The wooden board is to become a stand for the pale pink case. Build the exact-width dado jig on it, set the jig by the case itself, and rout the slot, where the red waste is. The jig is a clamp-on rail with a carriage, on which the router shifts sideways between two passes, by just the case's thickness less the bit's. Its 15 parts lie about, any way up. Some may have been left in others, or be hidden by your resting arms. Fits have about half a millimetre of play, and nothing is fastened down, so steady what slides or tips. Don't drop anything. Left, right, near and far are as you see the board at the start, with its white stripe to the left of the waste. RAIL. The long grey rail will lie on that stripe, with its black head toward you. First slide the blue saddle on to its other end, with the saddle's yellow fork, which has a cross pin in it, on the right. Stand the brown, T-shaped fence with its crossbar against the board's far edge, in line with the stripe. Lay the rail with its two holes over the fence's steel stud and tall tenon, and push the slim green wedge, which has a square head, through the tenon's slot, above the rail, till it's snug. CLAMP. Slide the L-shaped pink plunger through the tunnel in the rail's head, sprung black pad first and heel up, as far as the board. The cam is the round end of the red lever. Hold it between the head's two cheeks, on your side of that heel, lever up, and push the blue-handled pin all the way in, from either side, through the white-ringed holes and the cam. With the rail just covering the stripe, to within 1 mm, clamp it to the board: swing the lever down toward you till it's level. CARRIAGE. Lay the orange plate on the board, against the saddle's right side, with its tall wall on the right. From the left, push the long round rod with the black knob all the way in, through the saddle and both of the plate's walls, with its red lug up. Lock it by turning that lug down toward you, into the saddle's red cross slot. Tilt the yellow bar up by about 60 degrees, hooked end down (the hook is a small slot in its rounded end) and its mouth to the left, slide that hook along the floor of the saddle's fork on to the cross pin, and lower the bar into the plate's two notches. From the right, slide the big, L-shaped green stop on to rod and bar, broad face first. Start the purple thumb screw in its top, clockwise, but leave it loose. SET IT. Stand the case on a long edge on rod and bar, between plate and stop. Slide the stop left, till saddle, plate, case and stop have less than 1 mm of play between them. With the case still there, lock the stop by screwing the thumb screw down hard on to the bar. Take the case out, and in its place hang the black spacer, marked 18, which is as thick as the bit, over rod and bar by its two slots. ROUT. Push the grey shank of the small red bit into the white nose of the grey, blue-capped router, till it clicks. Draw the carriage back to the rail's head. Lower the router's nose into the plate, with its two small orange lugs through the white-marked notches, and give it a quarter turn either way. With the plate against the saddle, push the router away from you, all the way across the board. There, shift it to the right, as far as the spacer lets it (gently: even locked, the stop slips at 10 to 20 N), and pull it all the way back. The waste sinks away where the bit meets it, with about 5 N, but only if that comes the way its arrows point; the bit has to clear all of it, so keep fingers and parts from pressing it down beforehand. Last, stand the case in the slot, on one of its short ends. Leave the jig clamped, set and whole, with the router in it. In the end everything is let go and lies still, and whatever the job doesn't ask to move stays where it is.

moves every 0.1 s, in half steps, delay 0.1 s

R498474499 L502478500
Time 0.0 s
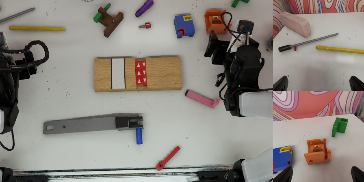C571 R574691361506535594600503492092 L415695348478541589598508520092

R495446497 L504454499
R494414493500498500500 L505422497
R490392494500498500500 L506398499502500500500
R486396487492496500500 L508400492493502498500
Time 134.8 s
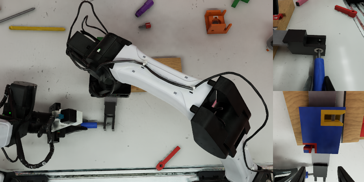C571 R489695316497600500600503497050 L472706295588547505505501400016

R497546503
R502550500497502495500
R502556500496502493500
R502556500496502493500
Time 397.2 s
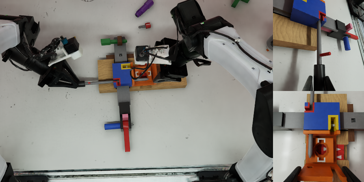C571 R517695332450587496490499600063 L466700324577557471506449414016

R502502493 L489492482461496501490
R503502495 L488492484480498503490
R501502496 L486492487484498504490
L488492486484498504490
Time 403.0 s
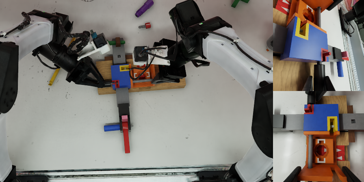C571 R516695331449586494490500599064 L484700323578547459507429430016

L518492506
L516492504
L514492505
L512492505
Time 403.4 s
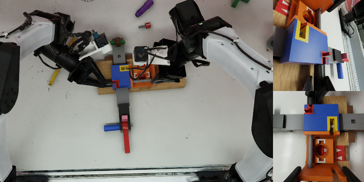C571 R516695331449586494489500599064 L485700323578547459507428430016

L512492505
L512492505
L512492505
L512492505
L512492505
L512492505
L512492505
L512492505
L512492505
L512492505
R507500502501500498490 L509494504513502503490
R513502503501502496490 L504496501524502504490
R511502503 L504496501536502505490
R511502503 L504496501545502506490
R511502503 L505496503553502507490
R512502505 L503496503558502508490
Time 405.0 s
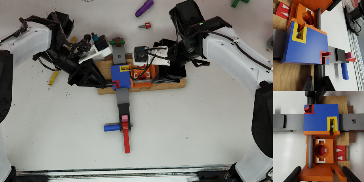C571 R516694330449586494489501599064 L485699323578554468508440420016

R512502505 L503496505562502508490
R510502508 L504496507564502507490
R511502510 L504496507565500507490
R511502510 L504494509567500506490
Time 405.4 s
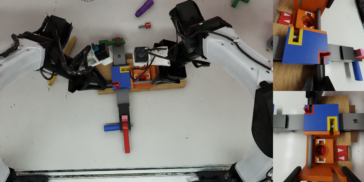C571 R516695330449586493489502599064 L485699323576563485510466406016

R509502510 L504494509568500508490
R506502509 L504494509567500506490
R506502509 L504494509567500506490
R506502507 L504492509567502506490
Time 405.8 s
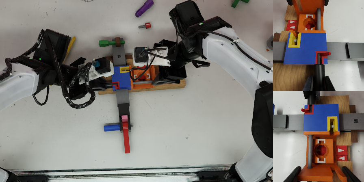C571 R516695329449586493489502599064 L485699322574567507511498401016

R506502507 L504492509567502506490
R506502509 L504494507567502506490
R506502509 L504492507569502506490
R506502507 L504492507570502508490
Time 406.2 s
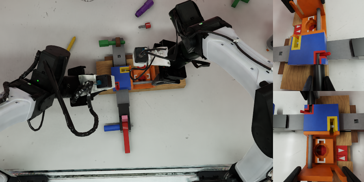C571 R516695329449586493489502599064 L485698322572564526512525404016

R506502507 L504492507570502508490
R504502507 L504490507572502507490
R504502507 L502490508564504507490
R504500507 L502490508557504507490
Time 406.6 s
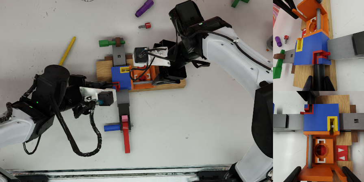C571 R516695329449586493489502599064 L485698322570554548512557419016

R504502507 L504490507540504505490
R503502505 L503490505528504504490
R503502503 L505492503519504503490
R503500503 L505492503515504502490
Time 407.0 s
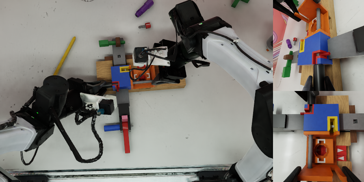C571 R516695330449586493489501599064 L485698322568547555511569428016

R503500503 L505492503513506501490
L505492503511506501490
L505492503511506501490
L504492501508504500490
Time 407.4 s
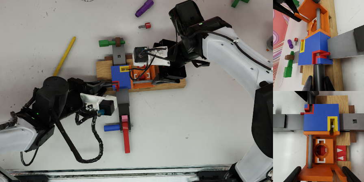C571 R516695330449586494489501599064 L485698323568546556510571430016

L504494499506504501490
L504494499504504499490
L504494499
L504494499
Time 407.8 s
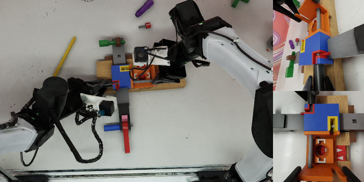C571 R516695330449586494489501599064 L485698323568546557509572431016

L504496499
L504496499
L504496499
L503496497
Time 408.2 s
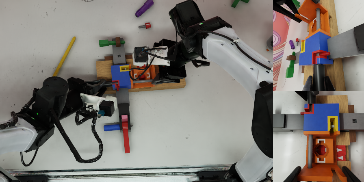C571 R516695330449586494489501599064 L485698323568546557509573432016

L503496497
L503496497
R504502499 L502496500
R506504499499502496490 L500496502500500498490
R506504499499502496515 L500496502
R506504499499502496515
R506502499500500498514
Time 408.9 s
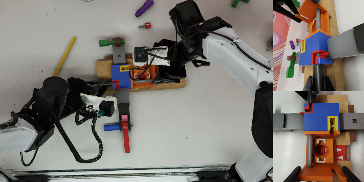C571 R516695331450586495490500599071 L485698323568545557508573432016

R503502489494500499500 L499496502
R503504489494500499500 L500496502
R503504489494500499500
R503504489494500499500 L500496502
R503502489494500499500
R512490489494500499500
R518476489494500499500
R525460492 L497500503
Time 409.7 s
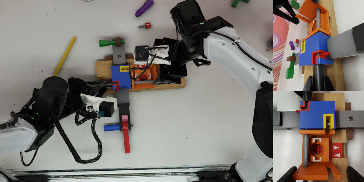C571 R518694332451587496491499600078 L485698323569545556508573432016

R525448492 L493502506500496502490
R514458490499494502500 L491502506501496504517
R503470489499494502500 L492502508503494503517
R494490475492492502500 L489500513505492503515
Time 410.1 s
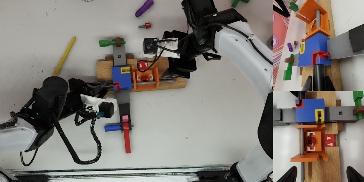C571 R523688335451587501494495600078 L487697320573545552506571430025

R489508462484492502500 L474508527504480509500
R488512460482492500500 L465514535503474514500
R488512458482492500500 L462518538503472514500
R489510462482492502500 L462518536503472514500
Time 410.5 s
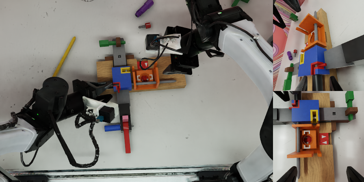C571 R524686336451587503494493600078 L489695318577542547505571430032

R488510468484494502500 L465518533503474514500
R490508476488496503500 L468518530503476514500
R492508485492498502500 L471516526501478512500
R497508495 L466508512500482510500
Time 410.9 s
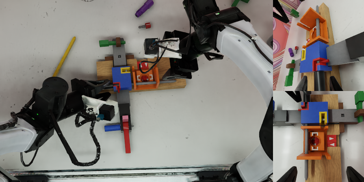C571 R523686332451587498491498600078 L488696320574543551506572431032

R500508498 L461498499500486508500
R500508500 L455484484501490504500
R500504500 L454478472501494504500
L457492484488488503500
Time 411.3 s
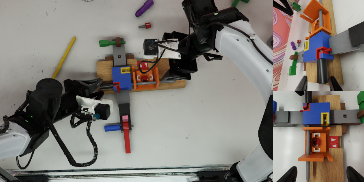C571 R522687332450587496491499600078 L483695320570544556508573432032

L460508497472480503500
L457524510455468503500
L455520519445460501500
L447510529438446499500
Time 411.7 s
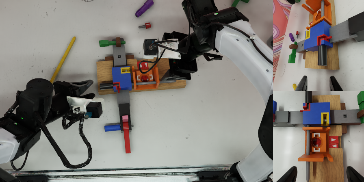C571 R522687332450587496491500600078 L476694319564551557514565426032

L438510532431436496500
L431518527425428498500
L425526522423424498500
L422532519422420501500
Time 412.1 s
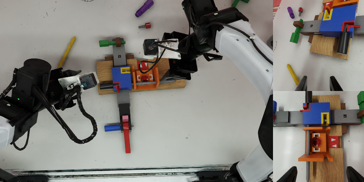C571 R522687332450587496491500600078 L468692327550566556538542418032

L419536516422416503500
L419530514425414504500
L421526513427412506500
L420524511432410508500
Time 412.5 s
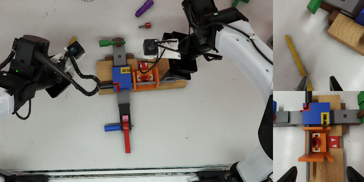C571 R522687332450587496491499600078 L457695333530584545569514429032

L419524507433408512500
L439520494451432510500
L459516483467458510500
L477512475481478507500
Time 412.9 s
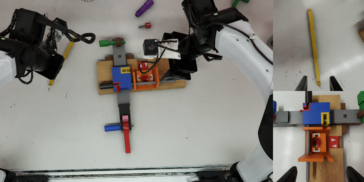C571 R522687332450587496491499600078 L448697337514595530590501457032

L487506482489488507500
L490504492493492506500
L491502496495494505500
L494502499497496505500
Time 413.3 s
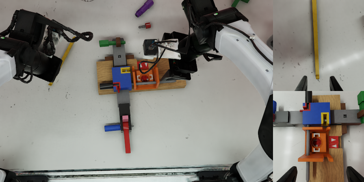C571 R522687332450587496491499600078 L446698334511596525593499462032

hold
hold
hold
hold
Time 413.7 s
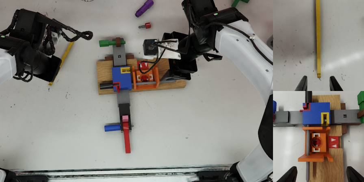C571 R522687332450587496491499600078 L445698334509597524593500464032

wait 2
L503514505
L504530509
L507542513
L507546513
L506544509
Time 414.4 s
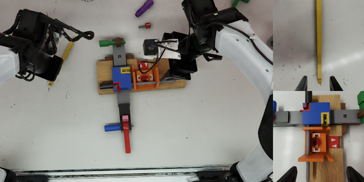C571 R522687332450587496491499600078 L446702336508597523593501464032

L505534503
L505530503
L504526501
L502528500
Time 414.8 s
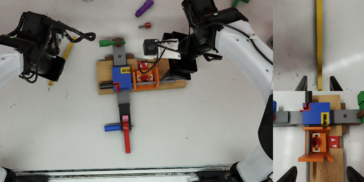C571 R522687332450587496491499600078 L446706337509597524593501464032

L501530498
L501530498
L501530498
L501526496
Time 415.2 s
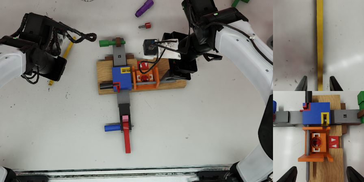C571 R522687332450587496491499600078 L447708338509597524593501464032

L501520494
L500514492
L500512490
L500514490
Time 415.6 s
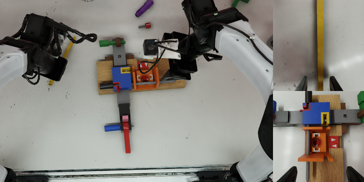C571 R522687332450587496491499600078 L447710339509597525593501464032

L500510492
L501504498
hold
hold
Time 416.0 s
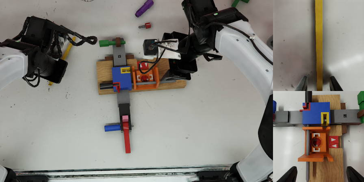C571 R522687332450587496491499600078 L447711338509597524593501464032

hold
L500500498500500498468
L500500498500500498468
L500500498500500500487
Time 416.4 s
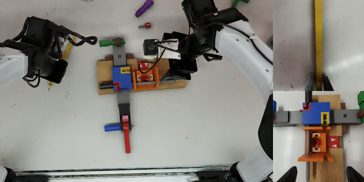C571 R522687332450587496491499600078 L447711338509597524593501464010

L500500498500500500494
L500500498500500500494
L498500499500500500494
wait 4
R520492499497514497500 L500488498
R539484499496530493500 L500476498
R561472497496548491500 L520456497507514496494
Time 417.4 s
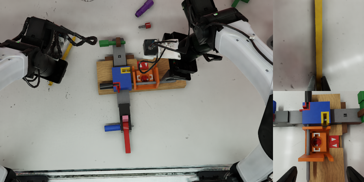C571 R523688331451587496493501600078 L447711338509597524593501464007

R576458500498560490500 L543436498517528492494
R591448502499574488500 L573410503531548484494
R599450502497582488500 L597396503540564480494
R607452499493590489500 L612386503548576478494
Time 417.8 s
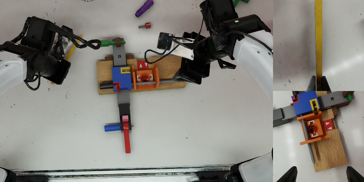C571 R533682331456589508522501598078 L453704337515594530588501453007

R611454498493594489500 L621380507556584476494
R613454497494598491500 L626376508562588476494
R612456495496598493500 L628372510566588476494
R614456493497600497500 L630370509572588476494
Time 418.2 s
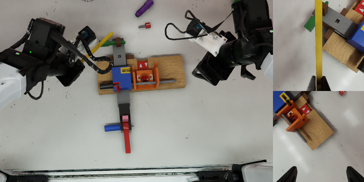C571 R550675331468592524563502578078 L470689336538583540564507424007

R614456493500600498500 L632364509577588477494
R612454493502600500500 L596386512561564481494
R612452493504598501500 L561408514545540483494
R558460500506554501460 L533424519532522486494
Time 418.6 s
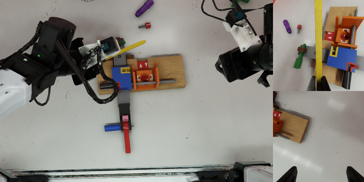C571 R567669330484592535592501539078 L485679334559570540534524409007

R506464509508510500460 L523432519524512488494
R459464516512470499470 L519438518520508489494
R437464520514448499491 L516440517518508489494
R419464524515428501495 L514446515516506490494
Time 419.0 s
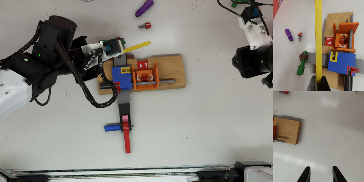C571 R569666329487592537595501531033 L488676335563566541529529409007

R407466525517416502500 L509464510511504493494
R397466525519408503500 L503486505
R392466522524404504500
R388462523527400508500 L496506501
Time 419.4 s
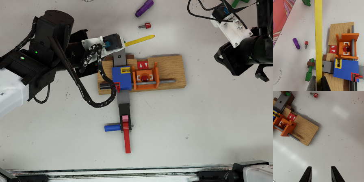C571 R557663331474590534580500560030 L490670337567560543528534410007

R388462521529400509500 L496506501
R386460522534400512500 L498506500
R385460518534400514500 L500506500
R385460518537400518500 L500506500
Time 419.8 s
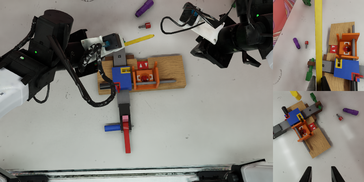C571 R538659334455586525539493592030 L489670337567560544528534410007

R385460518540402519500 L500506500
R384460514541402523500 L500506498
R384460512541404525500 L500506498
R417466506532430521500 L500506500
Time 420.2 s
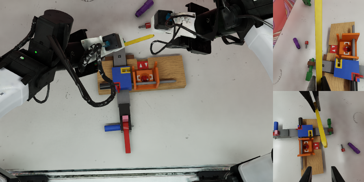C571 R520655336440579513494479598030 L489670337567560544528534410007

R454476499520456516500 L500506500
R482482494511476512500 L500506500
R491482498508486508500 L500506500
R492484502506492509500 L500504500
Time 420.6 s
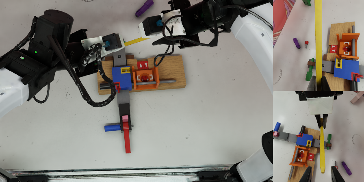C571 R513654336433574506475470592030 L489670337567560544528534410007

R493484504504494507500 L500504500
R495488505503496505500 L500504500
R497492505
hold
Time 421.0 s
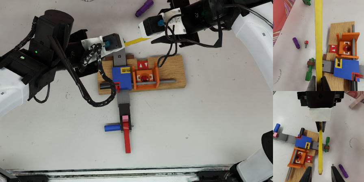C571 R512651336431572506472466590030 L489670337567561543528533410007

R500506502
R500506502
hold
hold
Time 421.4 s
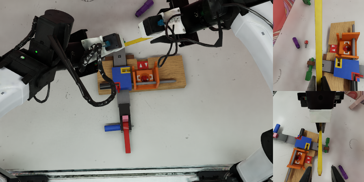C571 R512652336431572505472467590030 L489670337566561543528533410007

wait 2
R491510498501502498500
R483520498503504495500
R480528501502506493500
R480528501502506493500
R485518506505508495500
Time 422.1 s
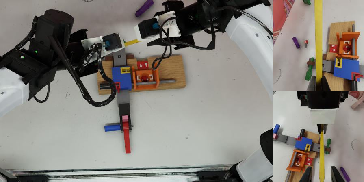C571 R509655335432573504471468590030 L489670337566561543528533410007

R490516509505508497500
R489514507505506497500
R489512507505506497500
R489512505503504497500
